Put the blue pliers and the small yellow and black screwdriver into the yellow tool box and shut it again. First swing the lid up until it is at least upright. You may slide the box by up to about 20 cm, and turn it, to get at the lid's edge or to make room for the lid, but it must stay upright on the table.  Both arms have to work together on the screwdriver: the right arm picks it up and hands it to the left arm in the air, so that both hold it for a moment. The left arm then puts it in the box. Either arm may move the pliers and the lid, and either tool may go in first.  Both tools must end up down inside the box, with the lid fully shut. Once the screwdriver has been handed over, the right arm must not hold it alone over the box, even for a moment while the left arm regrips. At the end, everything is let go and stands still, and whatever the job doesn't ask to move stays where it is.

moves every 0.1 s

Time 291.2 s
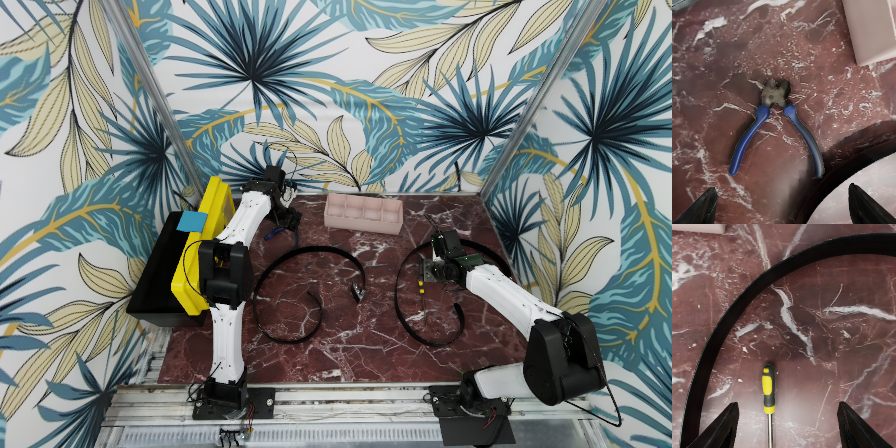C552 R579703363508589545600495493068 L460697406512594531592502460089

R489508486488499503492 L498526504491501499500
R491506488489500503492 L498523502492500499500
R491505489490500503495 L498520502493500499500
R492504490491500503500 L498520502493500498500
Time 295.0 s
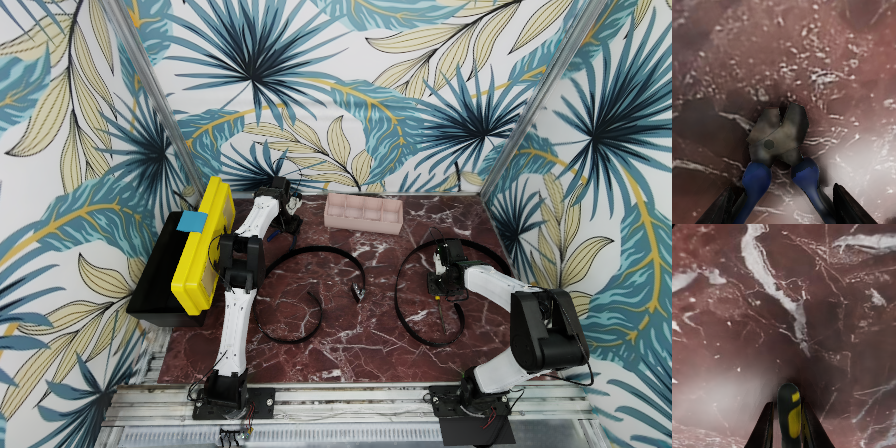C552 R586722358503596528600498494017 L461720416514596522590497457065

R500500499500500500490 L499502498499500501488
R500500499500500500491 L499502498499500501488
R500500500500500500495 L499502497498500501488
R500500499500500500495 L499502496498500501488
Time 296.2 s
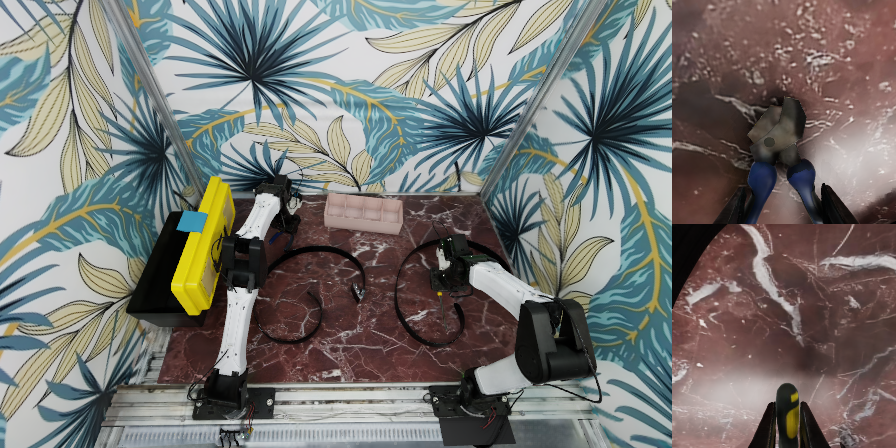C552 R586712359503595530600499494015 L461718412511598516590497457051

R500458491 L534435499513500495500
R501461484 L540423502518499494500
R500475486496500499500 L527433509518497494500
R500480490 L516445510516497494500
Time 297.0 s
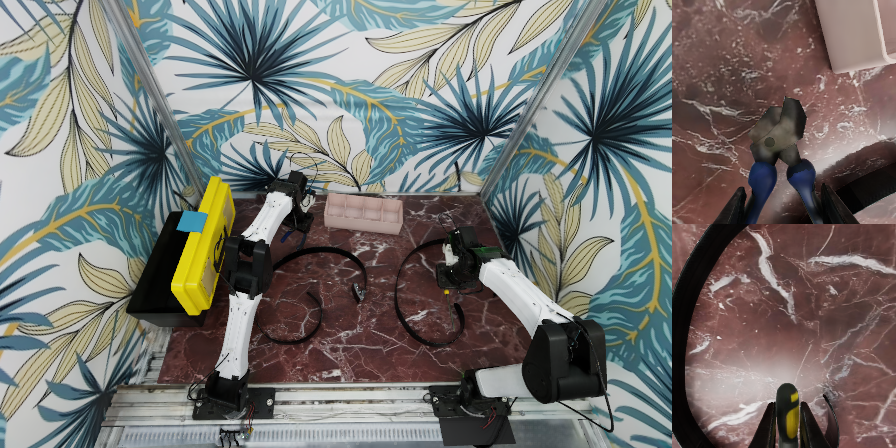C552 R586702354503596526600498494015 L473708408513597521590498456051

R500490503 L504461513512498496500
R500492502 L504464512511499496500
R500496501 L503474509508500497500
L502490505503500499500
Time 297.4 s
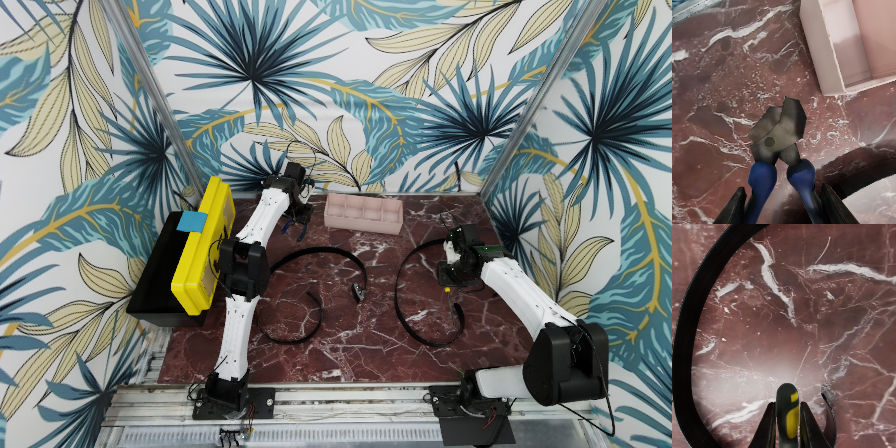C552 R586699355503596528600498494015 L473697411515594532590500457051

L501503501
L500508499
L500511497497500501500
L500511497497500501500
L500510497
L499510498
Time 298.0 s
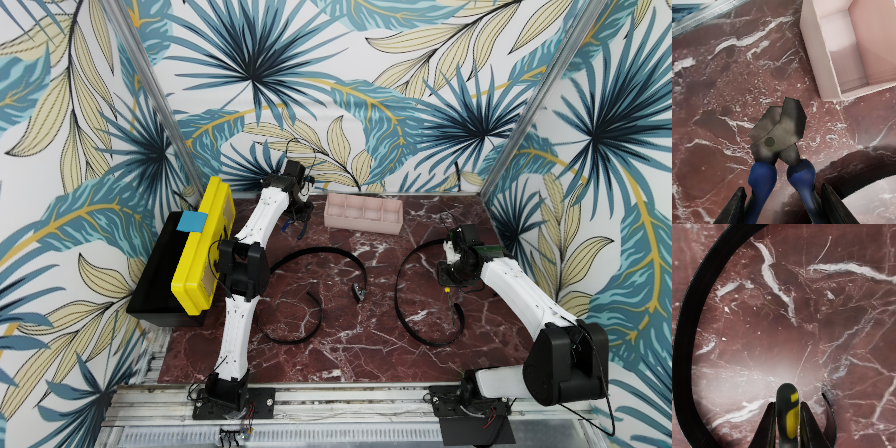C552 R586699355503596528600498494015 L473696412516593533590500457051

L499510498
L499509498
L499508499
L500505499
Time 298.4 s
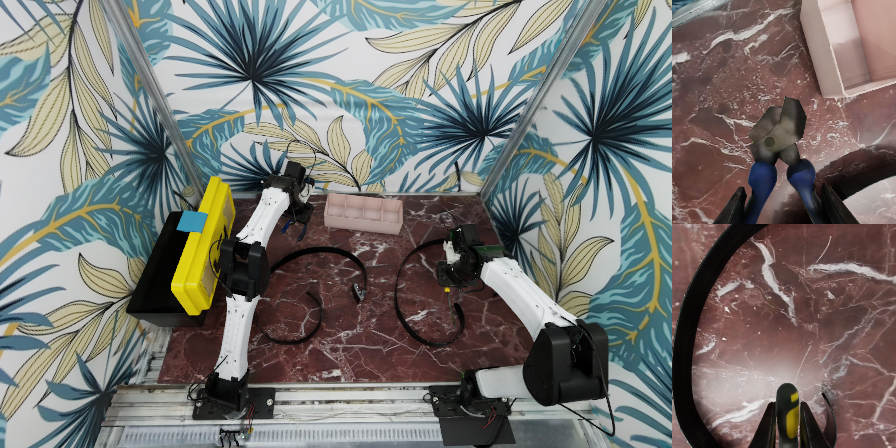C552 R586699355503596528600498494015 L473697412515594531590500457051

L500503500
L500502500
hold
hold
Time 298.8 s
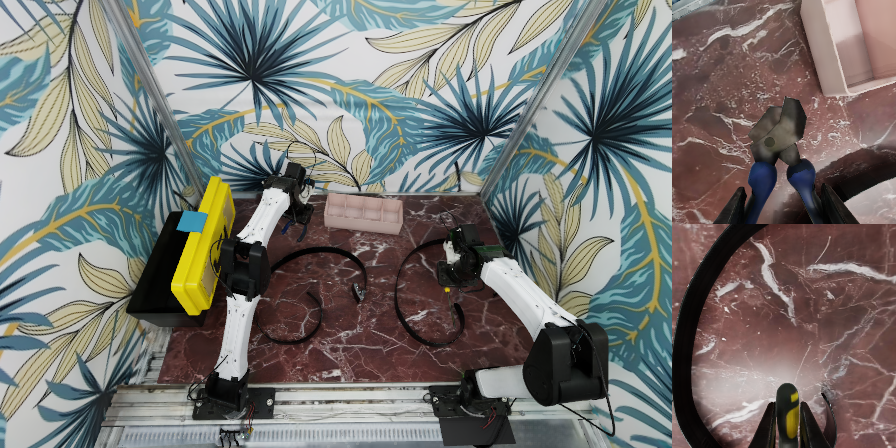C552 R586699355503596528600498494015 L473699411515594530590499457051

hold
L500498500
L500498500
L500498500
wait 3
L495487490503499499500
L491477479504498498500
L486460468507497497500
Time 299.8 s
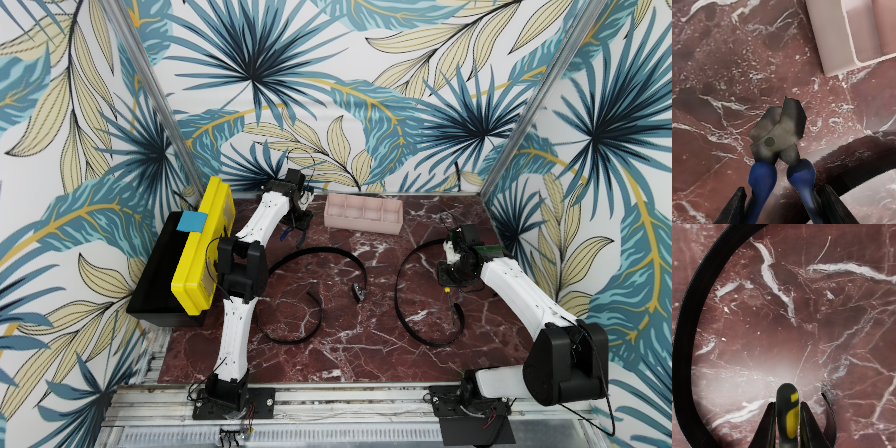C552 R586699355503596528600498494015 L472702405514596525591498458051

L485437471514496496500
L483428473518495495500
L481432473517494495500
L480442471514494496500
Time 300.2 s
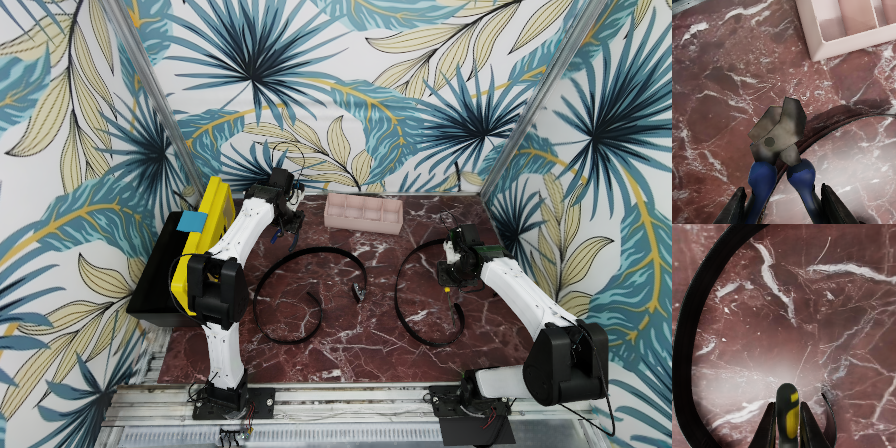C552 R586699355503596528600498494015 L467684393516591537592500461051

L480449470512494496500
L480452468511494497500
L480451466511494497500
L480449465511494497500
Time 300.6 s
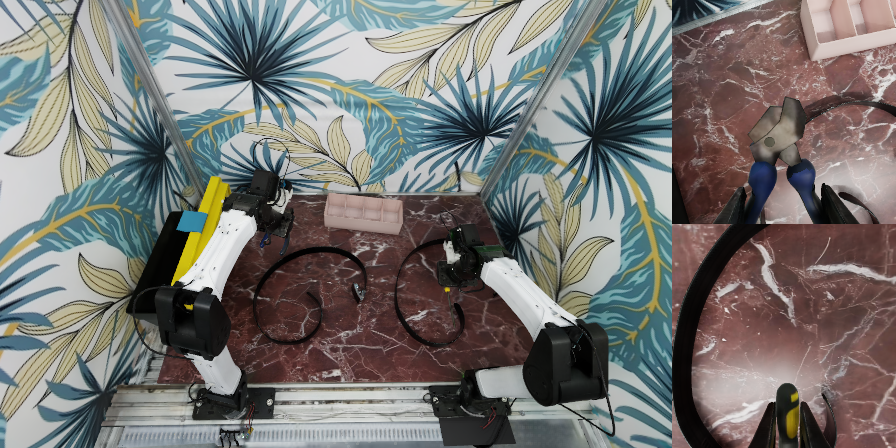C552 R586699355503596528600498494015 L462670382517587546594500466051

L479451463510494497500
L478454461509494497500
L478457459508494497500
L479458458508495497500
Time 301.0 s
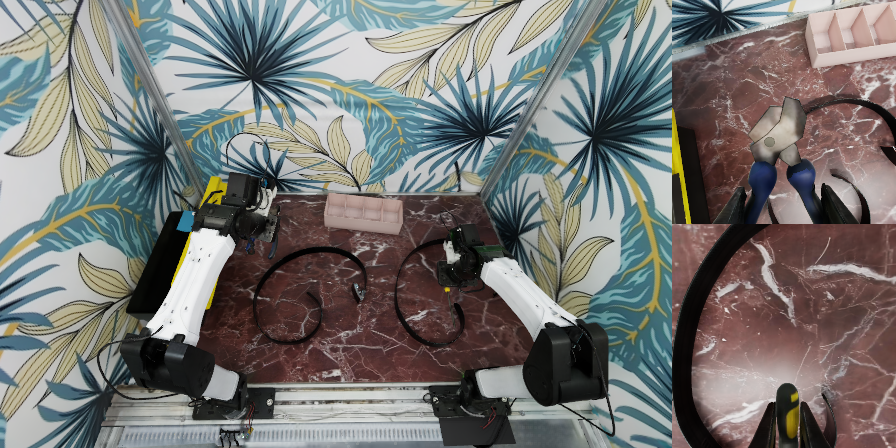C552 R586699355503596528600498494015 L456656370517581556596501471051

L480458458507495497500
L480459458507495497500
L481459458507495497500
L478457461508495497500
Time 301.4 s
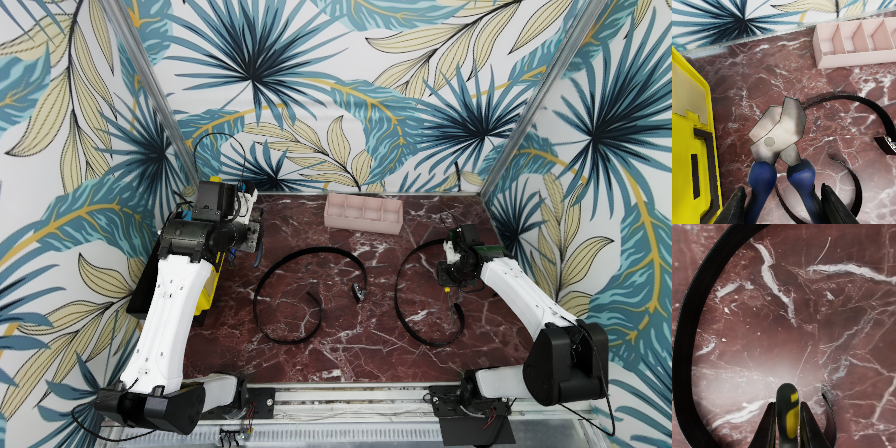C552 R586699355503596528600498494015 L449645357514578561597501477051

L476455464509496498500
L469462471507496499500
L466471478505497501500
L467478483504499503500
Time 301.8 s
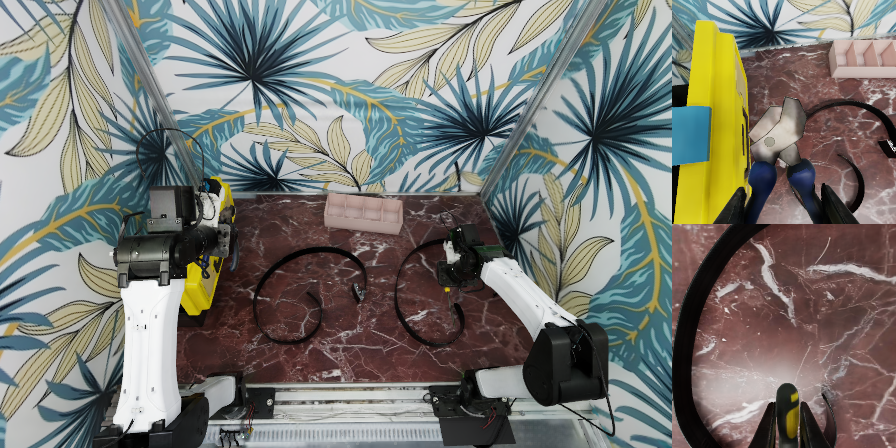C552 R586699355503596528600498494015 L436634349507574567599501488051

L467484490503500504500
L466487496503502505500
L465489501502502506500
L464493506501502507500
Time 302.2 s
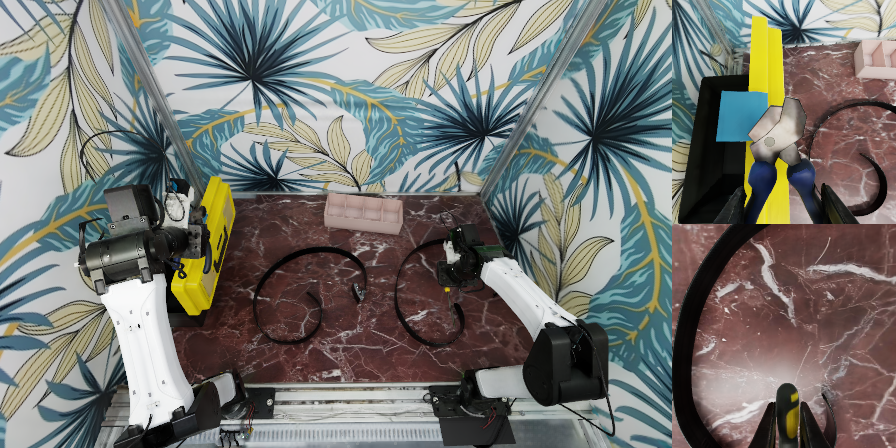C552 R586699355503596528600498494015 L424632346500574567600504495051

L464494508501503507500
L463493508502503507500
L461492508503502508500
L461491508503502508500
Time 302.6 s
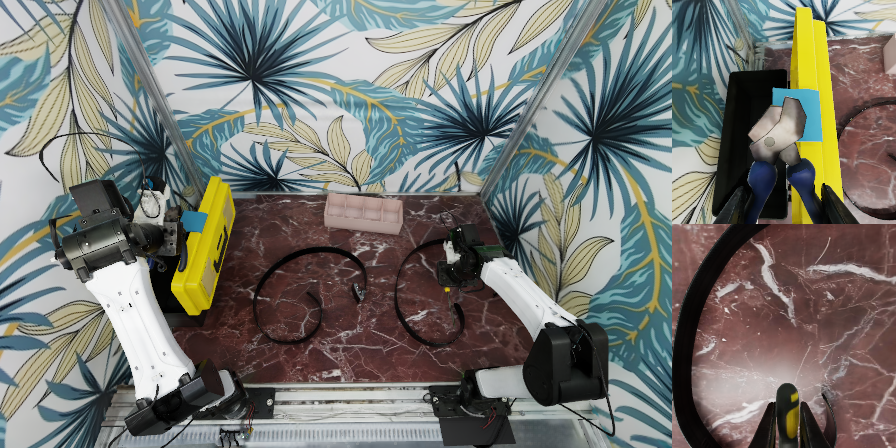C552 R586699355503596528600498494015 L408633347492576565599510500051

L462491509503502508500
L461495511502502507500
L461501512501501506500
L461504512500501506500
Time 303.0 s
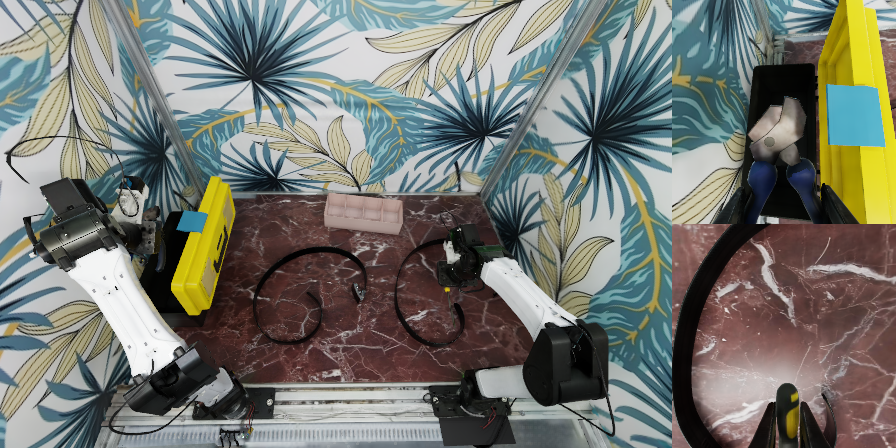C552 R586699355503596528600498494015 L395635349487578561599514503051

L469513513498502504500
L476520513497502502500
L482526512495502500500
L486536510493502498500
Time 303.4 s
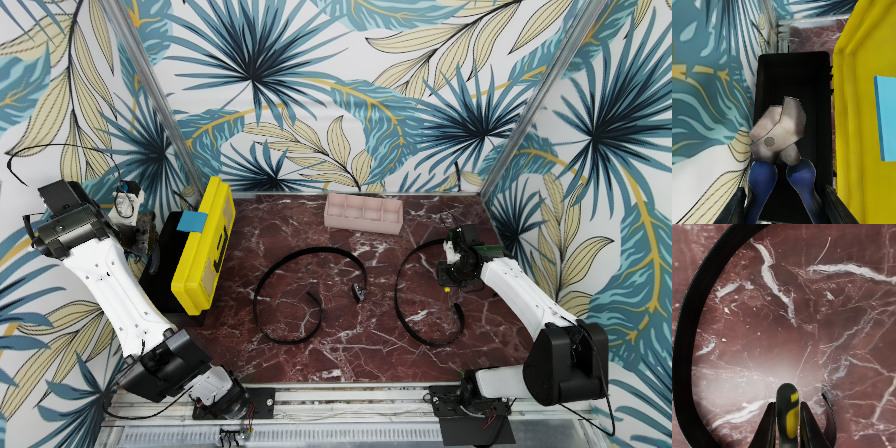C552 R586699355503596528600498494015 L389643351489582556599512502051

L489541510491501496500
L493543509490501495500
L495542510490502495500
L497543510491502495500
